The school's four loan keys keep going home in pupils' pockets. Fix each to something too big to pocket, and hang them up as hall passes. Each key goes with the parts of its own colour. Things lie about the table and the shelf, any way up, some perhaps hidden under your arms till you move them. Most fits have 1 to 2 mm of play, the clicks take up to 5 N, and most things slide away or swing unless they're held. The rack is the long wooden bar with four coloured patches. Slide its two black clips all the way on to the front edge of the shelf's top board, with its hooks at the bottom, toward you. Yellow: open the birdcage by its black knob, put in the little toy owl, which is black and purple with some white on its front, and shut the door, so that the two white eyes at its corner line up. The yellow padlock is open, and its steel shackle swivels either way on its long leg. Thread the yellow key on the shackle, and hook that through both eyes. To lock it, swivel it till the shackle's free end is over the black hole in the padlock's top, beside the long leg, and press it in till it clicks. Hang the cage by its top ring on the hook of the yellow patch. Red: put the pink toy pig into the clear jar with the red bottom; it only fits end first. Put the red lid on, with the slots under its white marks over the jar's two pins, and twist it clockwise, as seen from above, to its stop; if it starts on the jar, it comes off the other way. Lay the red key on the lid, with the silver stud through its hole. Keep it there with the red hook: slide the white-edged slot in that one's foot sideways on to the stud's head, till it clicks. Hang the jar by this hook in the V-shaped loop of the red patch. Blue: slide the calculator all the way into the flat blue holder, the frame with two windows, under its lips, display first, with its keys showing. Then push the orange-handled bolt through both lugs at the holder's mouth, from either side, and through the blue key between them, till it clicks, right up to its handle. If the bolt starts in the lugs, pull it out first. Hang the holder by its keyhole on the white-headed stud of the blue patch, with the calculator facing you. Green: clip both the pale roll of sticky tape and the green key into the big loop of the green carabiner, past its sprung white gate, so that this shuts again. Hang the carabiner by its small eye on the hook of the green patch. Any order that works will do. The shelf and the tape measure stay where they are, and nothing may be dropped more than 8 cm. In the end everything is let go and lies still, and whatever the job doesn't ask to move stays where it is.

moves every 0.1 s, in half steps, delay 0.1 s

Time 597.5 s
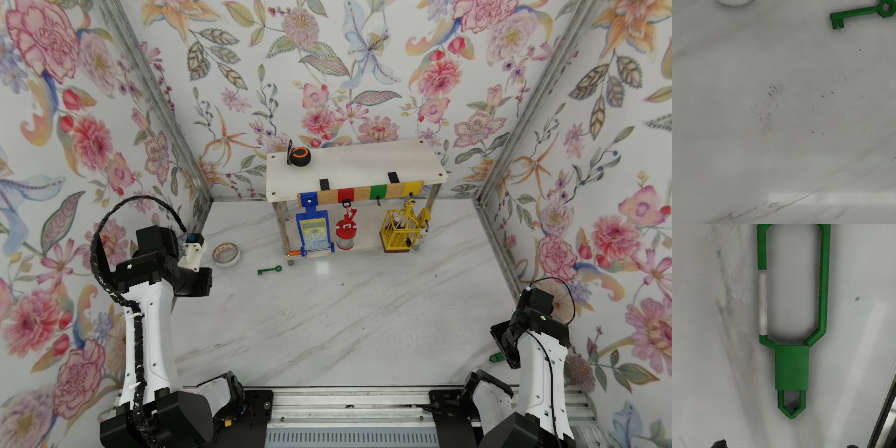C551 R613702306525596508523502403048 L415667336501592540600499499024

hold
hold
hold
hold
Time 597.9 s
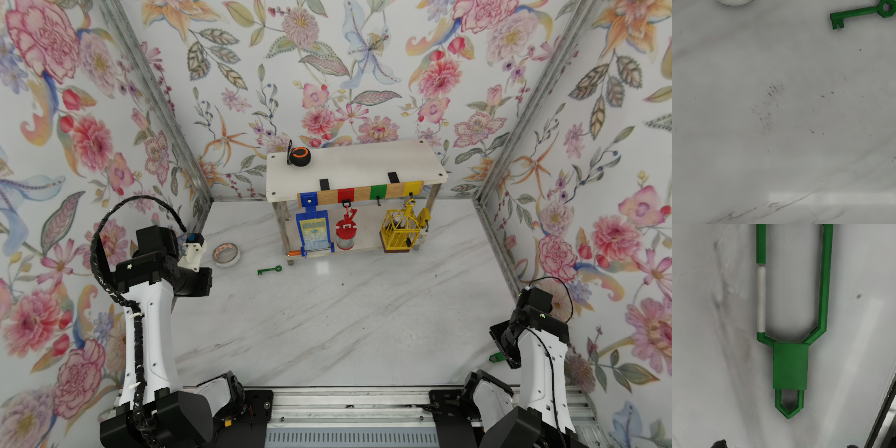C551 R613703306524597507525500403048 L415667336501592540600499499024

R512516511504500498500
R523532520509498494500
R521532519506498494500
R517534514
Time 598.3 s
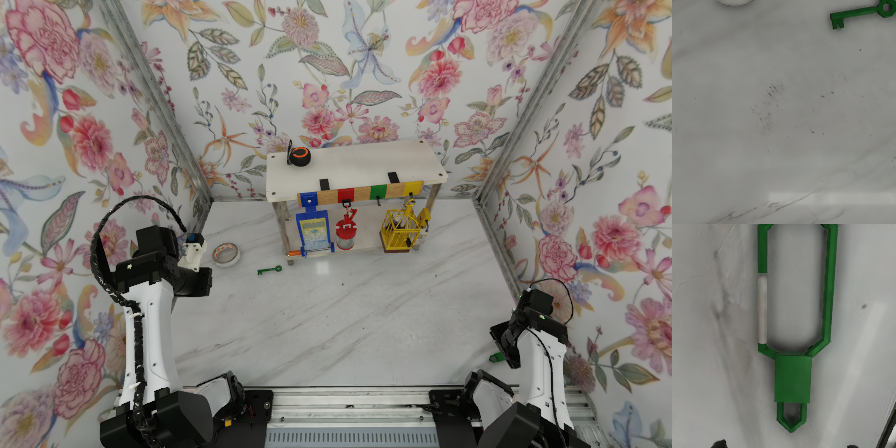C551 R614706306525597508525501403048 L415667336501592540600499499024

R514530512504498498500
R511536505
R507526504
R507522504500500500500
